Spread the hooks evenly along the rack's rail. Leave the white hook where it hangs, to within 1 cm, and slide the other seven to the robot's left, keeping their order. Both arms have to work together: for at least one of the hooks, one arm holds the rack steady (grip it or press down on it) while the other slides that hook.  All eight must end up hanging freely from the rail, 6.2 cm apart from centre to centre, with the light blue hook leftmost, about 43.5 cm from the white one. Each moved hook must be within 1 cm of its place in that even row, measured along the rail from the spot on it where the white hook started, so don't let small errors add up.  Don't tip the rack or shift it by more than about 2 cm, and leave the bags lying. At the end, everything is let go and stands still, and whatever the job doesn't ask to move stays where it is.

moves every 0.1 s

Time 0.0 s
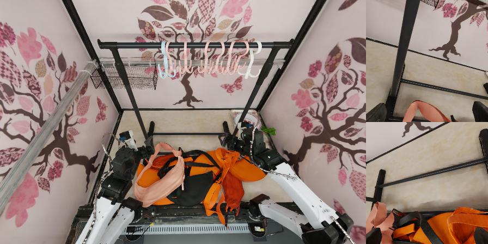C551 R556664354464559572586552500092 L452649345509525596594466500093

R503495501503501498500 L503491502503500501500
R507489502506502496500 L507483503505499502500
R514477504513503492493 L513462507511498503488
R520466505520504489493 L516441510518497504488
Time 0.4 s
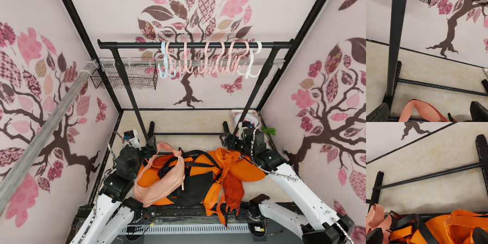C551 R558662354467557575588548502088 L457648345512525596595469496085

R524457506524505487492 L515423512524495505484
R526453509527506486495 L513417512526493505490
R527453510527507485493 L512416511526492505487
R527453511527507484495 L512416511526492505491
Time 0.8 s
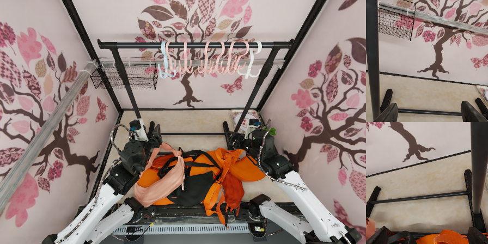C551 R563652355474544586592538508079 L465631349512508599596475491069

R528454511527508484493 L512417509526492504487
R528453510527508484495 L512417508527492504491
R528453509527508484493 L512416506527493504486
R527450508528508484495 L513417506526494504490
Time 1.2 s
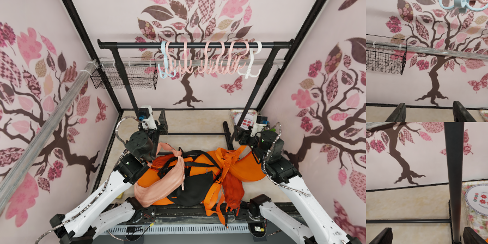C551 R572639358486522596598519509069 L474609356508486599598486490050

R526449508528507485493 L512414503526494504486
R525448508529507485495 L514415502526495504491
R519452512523505488494 L513425501524496504487
R511458514518502491500 L511436500521496504491
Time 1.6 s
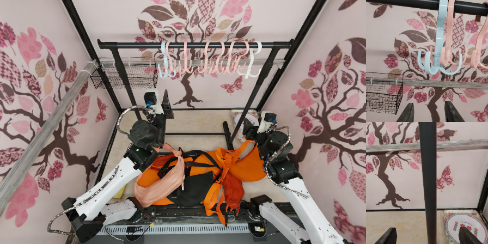C551 R579629361496504600600505504062 L480589360505467594599491491035

R504462515514500494500 L509446498517498504495
R500467512511499496500 L506457496514499503500
R498470508509499498500 L504464498511500503500
R499473505507499499500 L504470500509500502500
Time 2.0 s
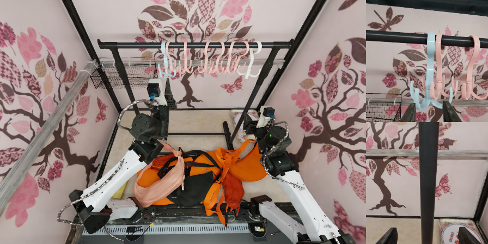C551 R580626367496499600600499504060 L483576361505455589600495492031

R500472502508499500500 L505473503507500502500
R500473502508499501500 L503478504506500502500
R500478502506499501500 L501482503505500503500
R500480502505499500500 L500484502504500502500
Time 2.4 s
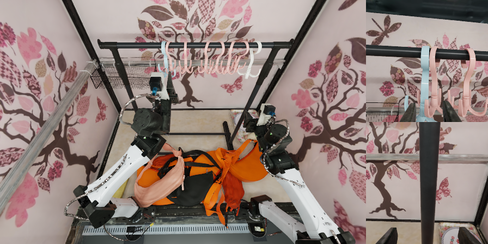C551 R580623368496497600600499504060 L485571363505451587600496492031

R500480501505499500500 L499485503503500502500
R500481499505499500500 L499486504502500502500
R500483499505499500500 L499489506
R501483499505500501500 L501493506
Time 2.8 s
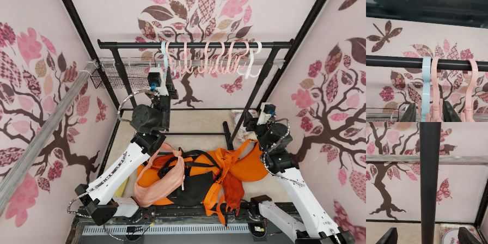C551 R580623368496497600600499504060 L484568364504449586600495492031

R501483499505500501500 L502496505
R501483499505500501500 L502498504
R501483498505500501500 L501498502
R501483498505500501500 L500497501
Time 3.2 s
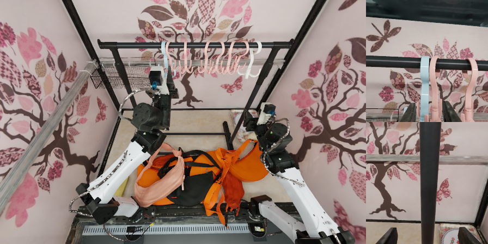C551 R580623369496497600600499504060 L485568365505450586600496492031

R501483498505500501500 L499496501
R501483498505500501500 L500496501
R501483498505500501500 L499496501
R501485499505500501500 L499496501
R501489499503500500500 L500497501
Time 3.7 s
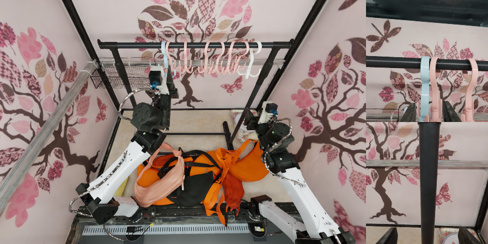C551 R580619368496493600600500504060 L484568365505450586600496492031

R500495500 L500497501
L500497501
L500497501
L500497501
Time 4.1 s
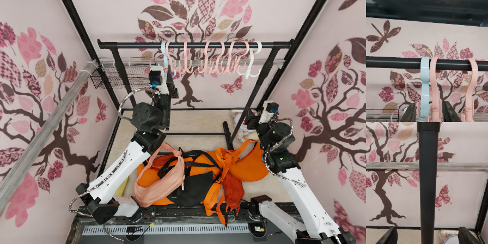C551 R580618368496492600600500504060 L484567365505450586600497492031

L500497501
hold
hold
hold
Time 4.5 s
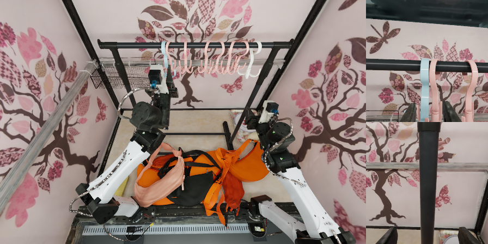C551 R580618368496492600600499504060 L484567365506449586600497491031

hold
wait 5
R501501507 L498496507
R503500514 L497492514
R504499526500500500489 L496489523
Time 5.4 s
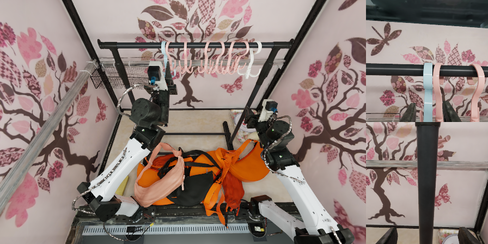C551 R581619370496494600600499504060 L483565367505449586600498493031

R503496532502499501489 L498489528500501499500
R500492531503499501487 L502493528
R499489525504499501492 L505497525498503500500
R498486516505499501493 L506500517498503500500
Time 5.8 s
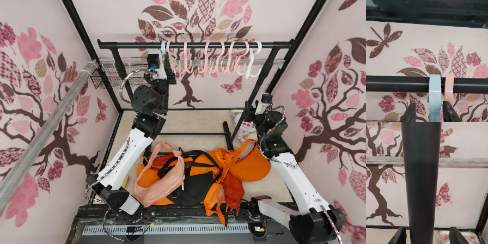C551 R581621381496498600600498504042 L482561376504448585600497494031

R500486509506499502500 L504500511
R500489504505500501493 L503500505499502499492
R500491501504500501494 L502501503499501499492
R500492500503500501500 L502501502499501499495
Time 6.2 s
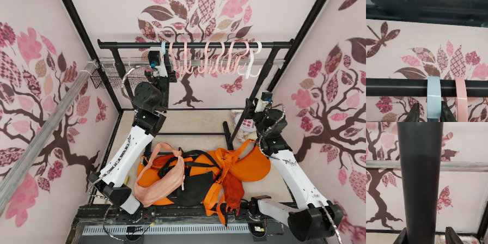C551 R581619383496495600600498504034 L483561378505449586600497493023

R500493500503500501500 L501502501
R500494500503500501500 L501502501
R500495500 L501502501
R500495500502500501483 L501502501500501499485
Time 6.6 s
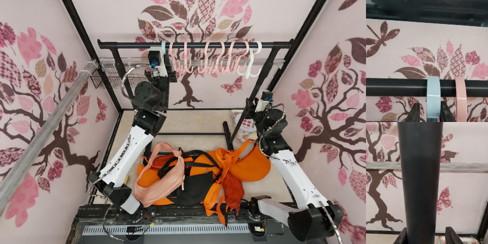C551 R581619383495495600600499505030 L483561378505449586600497492019

R500496500502500501483 L501502501500501499486
R503496500502501501491 L501502501500501499494
R504496501502502501494
R504496501502502501494 L501502501
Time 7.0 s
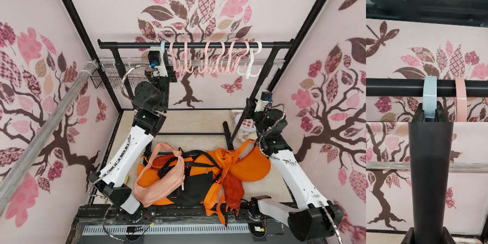C551 R580618383493495600600499507023 L483561378506449586600497492013

R504496500502502501494 L500502501
R504496501502502500505 L495501501
R504496501502502500500 L489500500
R504496501502502501500 L476500499
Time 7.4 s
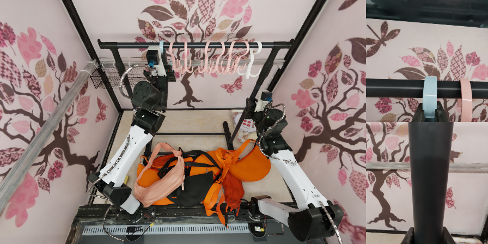C551 R580618383493495600600499507023 L481560379506449586600497491013

R504496500502502501500 L464499496
R504496500502502501500 L469499495
R504496501502502500500 L468500495
R504496501502502500500 L470502495
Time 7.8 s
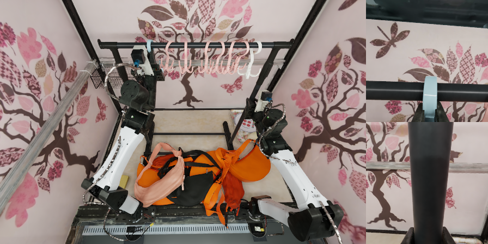C551 R580618383493495600600499507023 L470560379504449586600497493012

R504496500502502500500 L473501495
R504496500502502500500 L472500493
R504496500502502500500 L475501493
R504496500502502500500 L475501494
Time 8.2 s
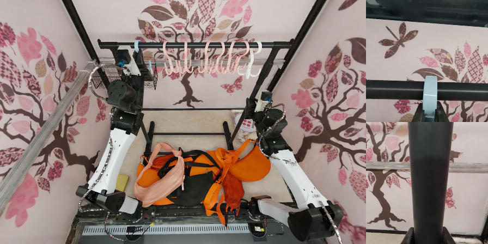C551 R580618383493495600600499507023 L459560380504449586600496494012

R504496500502502500500 L476501493
R504496500502502500500 L486500493
R504496500502502500500 L492501494
R504496500502502500500 L497500494
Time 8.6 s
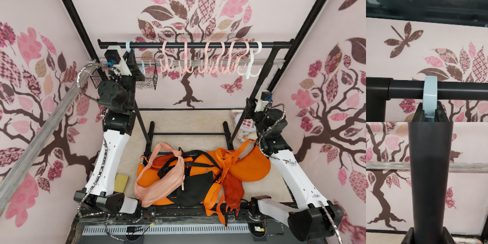C551 R580618383493495600600499507023 L454560379504449586600496493012

R504496500502502500500 L499500494
R504496500502502500500 L499500494
R504496500502502500500 L499500494
R504496500 L499500494
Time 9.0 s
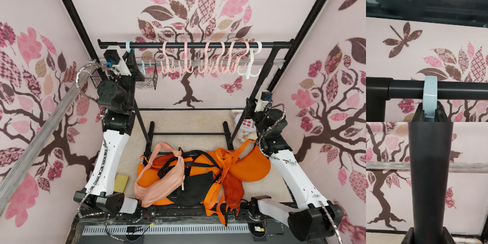C551 R580618383493495600600499507023 L454560379505449586600496491012

R503496500 L499500494
R503496500502502500527 L498500494500499500528
R503496500502502500527 L498499494500499500528
R500500500500500501516 L499498496500499500517
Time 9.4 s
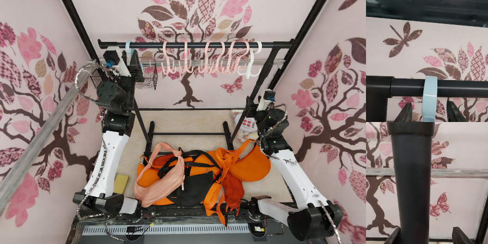C551 R583615383498490599600499502048 L454561379506449586600496491039

R493507500497497501500 L499499497
R491510500496496501500 L499499497
R490511501495496501500 L499498497
R491510493495496500500 L498499488
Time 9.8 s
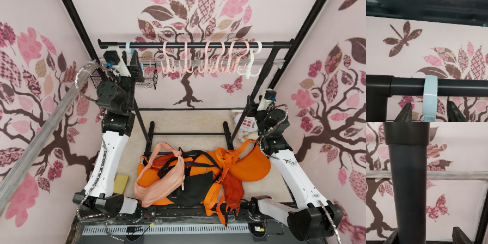C551 R583614383499488599600499501049 L454561379506450586600496491039

R491509485495496500500 L498499478
R491505470495496500500 L508501470501501499500
R491503458495496501500 L519500466502502498500
R493506457493496501500 L524501470502503498500
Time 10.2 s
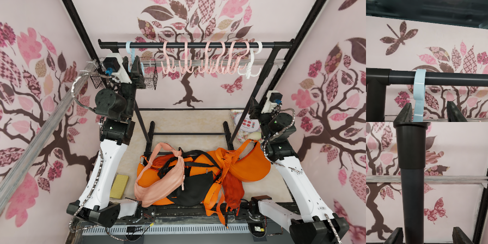C551 R585608374500483599600499500049 L458562370509450586599495486039

R487507465494496500500 L528503484501502497500
R481511475494495500500 L531504494501501497500
R477512481494495499500 L535506500501501497500
R475503485498497499500 L533506506501501497500
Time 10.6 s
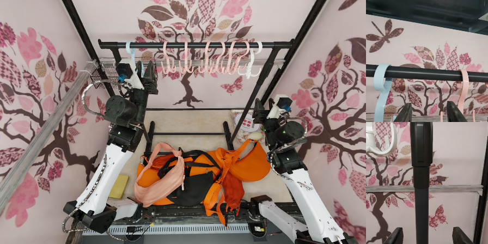C551 R582602363500477597600500500049 L471564366515450585597493479039

R474493487502498499500 L528505513500500497500
R475488490504498498500 L523503514500500497500
R477478490508500499493 L513498512501500497500
R478472489510500499493 L504490507503500497500
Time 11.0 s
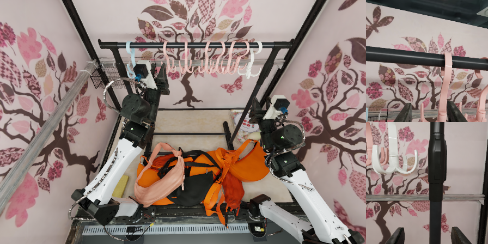C551 R576595360500468595600500500044 L479568371517453587597491477039

R477471489510499499500 L498485502505500496500
R483480492506499498500 L497485500505500496500
R484484493505499498500 L498488500504500497500
R483488495504498497500 L499491500503500498500
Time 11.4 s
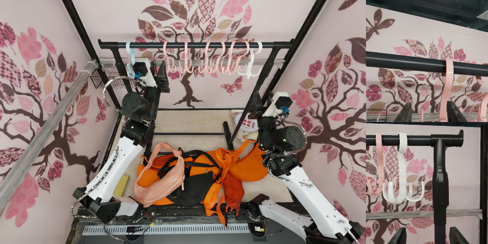C551 R573586357504457590600502496042 L479567372516452586597490477039

R481491496503497497500 L500492500503500498500
R481493497502496497500 L500492499503500498500
R482495497501496497500 L499492499503500498500
R482496498500495496500 L499492499503500498500
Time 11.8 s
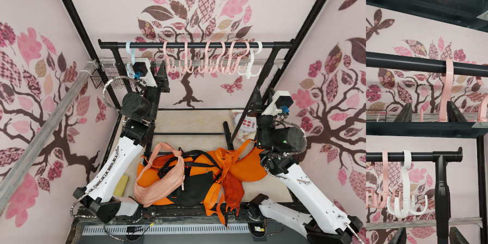C551 R572581355506452588600503494042 L479566372516452586597490477039

R483500500498495496500 L499492499503500498500
R482502501498495495500 L500492500503500498500
R481503501498494495500 L500492499503500498500
R479502501498494495500 L499493500
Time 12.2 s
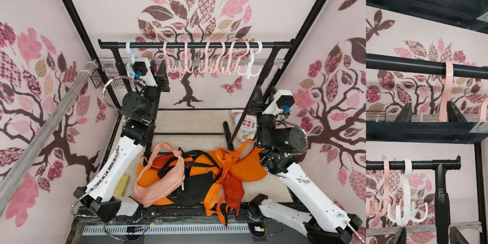C551 R571578354507449586600503493042 L479566372515451586597489476039

R480503502498494495500 L499494499
R481504502497494495500 L499495499
R482507503496494495500 L499495499
R482508503496494495500 L500495500
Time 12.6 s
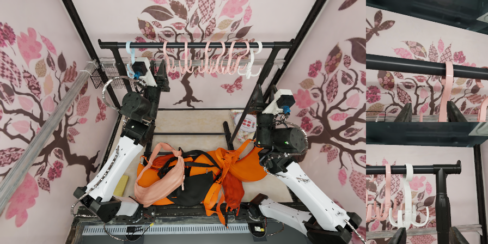C551 R571577354508447585600503493042 L479566372515451586597489476039

R482509504495494495500 L500495500
R482510505495494495500 L500495500
R481510505495493495500 L499495500
R481510505495493495500 L500495499
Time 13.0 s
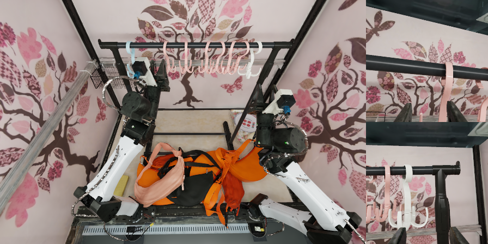C551 R571576353508447584600504493042 L479565372515450585596489476039

R481510505495493495500 L500496499
R481510505495493495500 L499497500
R481510505495493495500 L500497500
R481510504495493495500 L500497500
R483510505495494495500 L500497500
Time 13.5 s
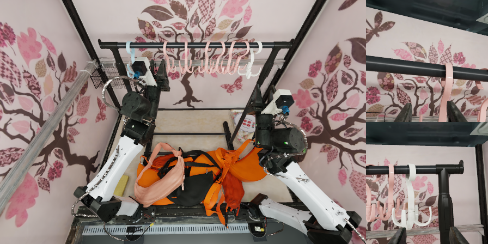C551 R569577353506448585600503494042 L479565372515450585596489476039

R487509505496495495500 L499497500
R489508504496496496500 L499497500
R489508504496496496500 L500498499
R490508504497496496500 L500498500
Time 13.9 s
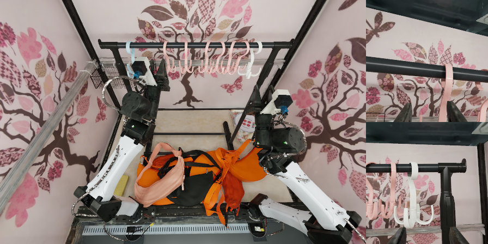C551 R569577354506448585600502495042 L479565372515450585596489476039

R490507504497496496500
R490507504497496496500
R490507504497496496500
R490507504497496496500
R490507504497496496500
R490507504497496496500
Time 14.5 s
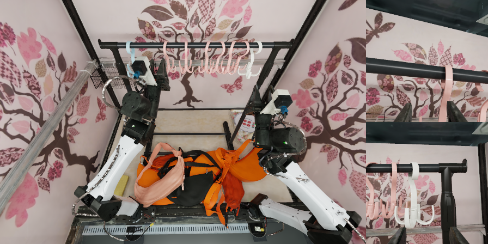C551 R568577354505448585600502495042 L479565372515449585596489476039

R490507504497496497500
R492507503497497497500
R494505502497498498500
R496504502
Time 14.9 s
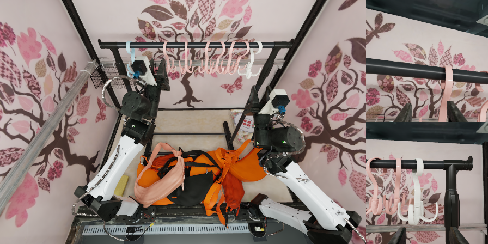C551 R567579354502450587600499497042 L479564372515449585596488476039

R496503501
R497502500
R497501500
R497501500
R497501500 L504500500500497502500
R497501499 L509499500500494503500
